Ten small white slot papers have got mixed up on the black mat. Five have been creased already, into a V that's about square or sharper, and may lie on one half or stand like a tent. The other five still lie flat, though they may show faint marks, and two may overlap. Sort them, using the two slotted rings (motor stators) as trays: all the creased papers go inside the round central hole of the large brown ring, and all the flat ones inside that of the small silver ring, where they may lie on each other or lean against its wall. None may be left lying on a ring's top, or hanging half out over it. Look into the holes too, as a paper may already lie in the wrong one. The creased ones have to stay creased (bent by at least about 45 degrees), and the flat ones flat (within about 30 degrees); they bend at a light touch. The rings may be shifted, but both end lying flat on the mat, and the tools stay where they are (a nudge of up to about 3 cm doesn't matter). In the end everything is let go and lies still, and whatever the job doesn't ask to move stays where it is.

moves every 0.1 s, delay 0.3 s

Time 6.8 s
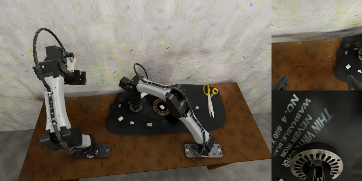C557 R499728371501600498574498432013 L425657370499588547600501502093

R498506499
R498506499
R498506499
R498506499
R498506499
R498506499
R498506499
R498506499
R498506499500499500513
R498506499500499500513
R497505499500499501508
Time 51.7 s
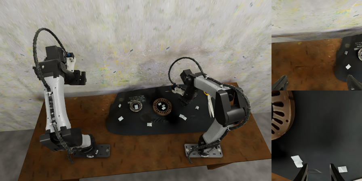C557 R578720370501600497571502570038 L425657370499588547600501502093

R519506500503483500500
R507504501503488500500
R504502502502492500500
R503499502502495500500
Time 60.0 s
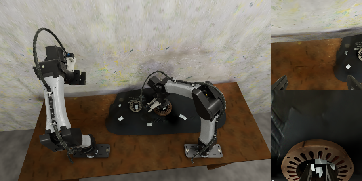C557 R537727369501600500450501587026 L425657370499588547600501502093

R553486477500544500513
R570492473499559500507
R572493475501567500500
R560497479502563501500
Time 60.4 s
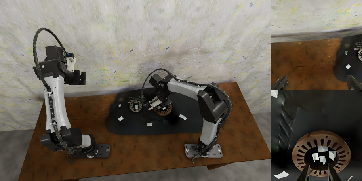C557 R541721366501600500462500592034 L425657370499588547600501502093

R549501483503556501500
R529506490503538501500
R515509496502525501500
R505507501503513501500
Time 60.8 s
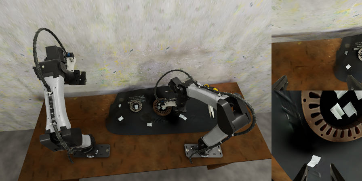C557 R564720357502600498521502598038 L425657370499588547600501502093

R501505503503508501500
R501502502503505501500
R501501502502504501500
R502501501501504501500
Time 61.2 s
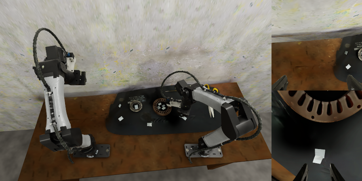C557 R569722355502600498543501590038 L425657370499588547600501502093

R502500500501503501500
R502500500501503501500
R502500499501503500500
hold
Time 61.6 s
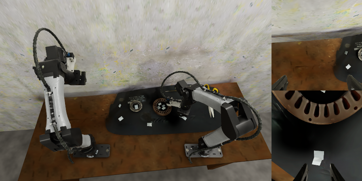C557 R569723355501600499544500590038 L425657370499588547600501502093

hold
R500498501
R500498501
hold
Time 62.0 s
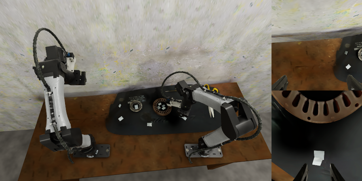C557 R569723355501600499546501589038 L425657370499588547600501502093

hold
hold
hold
R501505500
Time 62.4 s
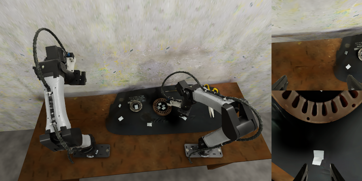C557 R569723355501600500547500588038 L425657370499588547600501502093

R501510500
R501517500
R500522501
R500522502
R499520502
R499514504
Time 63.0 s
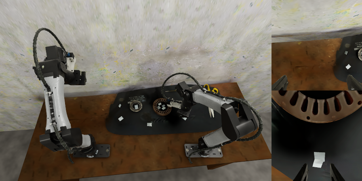C557 R569726355501600500547500588038 L425657370499588547600501502093

R499510504
R499507503500499500495
R500506501499499500495
R500506499498499499495
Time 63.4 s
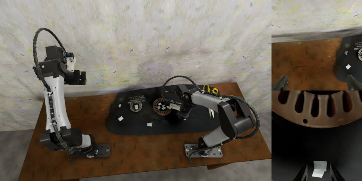C557 R569730355501600500547499588038 L425657370499588547600501502093

R501505499498499499495
R501505499498499499495
R501505500498499499495
R501505500499499499495
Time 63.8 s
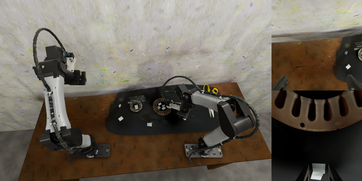C557 R569731355500600501547499588032 L425657370499588547600501502093

R501505501499499499495
R501505500499499499495
R501505500499499499495
R501505500499499499495
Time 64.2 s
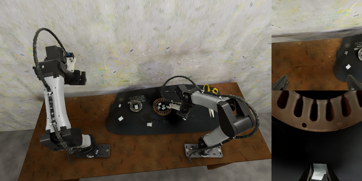C557 R569731355499600500547500588025 L425657370499588547600501502093

R501505500499499499495
R501505499499499499495
R501505498499499499495
R501505498499499499495
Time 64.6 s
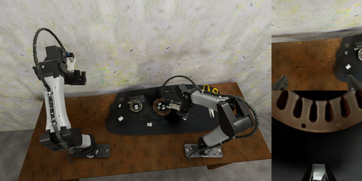C557 R569731355500600500547500588021 L425657370499588547600501502093

R501502499499499499509
R500500499
R497497502
R493495506
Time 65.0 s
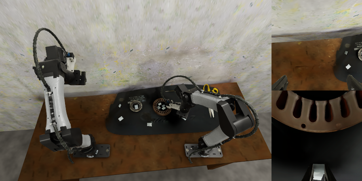C557 R569731355500600500547500588020 L425657370499588547600501502093

R493488505
R494481506
R493469506
R493459502
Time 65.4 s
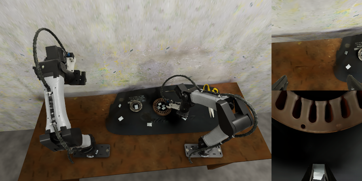C557 R569731355501600498547501588020 L425657370499588547600501502093

R478461502500501501500
R465467502
R444479504499503500500
R432489505498506499500
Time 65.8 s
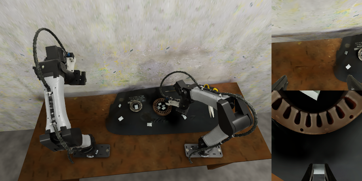C557 R567725359501600500547500588020 L425657370499588547600501502093

R424494507498508499500
R421493510499510500500
R421491512499511500500
R421491512499511500500
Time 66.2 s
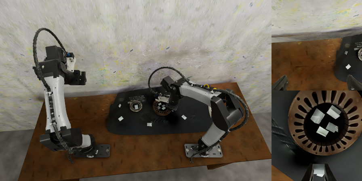C557 R549720362501600500545499590020 L425657370499588547600501502093

R423492509499510499500
R426493507498510499500
R438497503497509498500
R450501500497508498500
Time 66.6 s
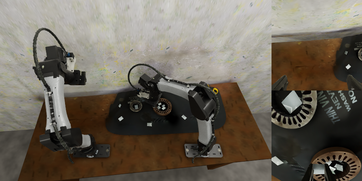C557 R521720369500600501549499587020 L425657370499588547600501502093

R475506494496506496500
R491509491496504496500
R501506489497503497500
R501501492498502498500
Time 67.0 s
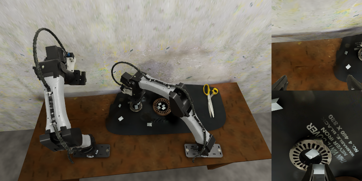C557 R498722375498600502554499584020 L425657370499588547600501502093

R499498492
R498496493
R498496493
R498496493
